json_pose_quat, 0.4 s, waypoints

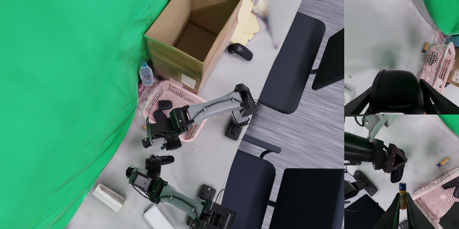R 258 63 180, 4 32 -95, 69 -70 -21, 14. L 293 156 70, 36 -49 -79, 26 -77 59, 76. Camera 171 189 1200, 12 -25 -96, -90 -44 0
{"right": {"position": [0.258, 0.063, 0.180], "rotation": [0.145, -0.918, -0.361, -0.080], "gripper": 0.014}, "left": {"position": [0.293, 0.156, 0.070], "rotation": [0.289, 0.929, 0.182, 0.139], "gripper": 0.076}}

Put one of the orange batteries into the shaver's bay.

{"right": {"position": [0.258, 0.072, 0.162], "rotation": [0.143, -0.917, -0.364, -0.077], "gripper": 0.000}, "left": {"position": [0.308, 0.151, 0.097], "rotation": [0.426, 0.853, 0.193, 0.234], "gripper": 0.035}}
